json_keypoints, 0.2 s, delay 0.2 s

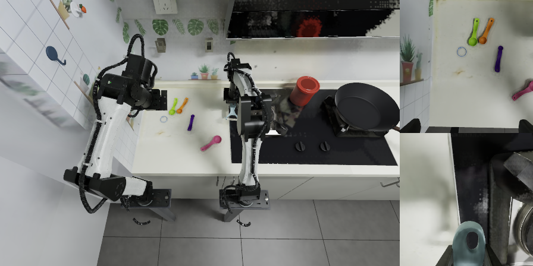R 443 -181 74, 10 -3 -99, -8 -100 2, 29. L 275 152 303, 48 -1 -88, 1 -100 2, 94. Camera -168 -45 887, 48 3 -88, 2 -100 -2
{"right": {"points": [431.1, -177.4, 193.8, 445.0, -156.3, 74.0, 441.2, -205.1, 74.9]}, "left": {"points": [217.2, 153.1, 408.6, 275.4, 95.2, 304.2, 274.0, 209.2, 302.4]}}

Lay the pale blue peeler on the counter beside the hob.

{"right": {"points": [420.4, -113.8, 199.3, 441.9, -99.3, 80.1, 431.7, -141.7, 81.1]}, "left": {"points": [217.2, 153.2, 408.8, 275.4, 95.2, 304.4, 274.0, 209.2, 302.6]}}
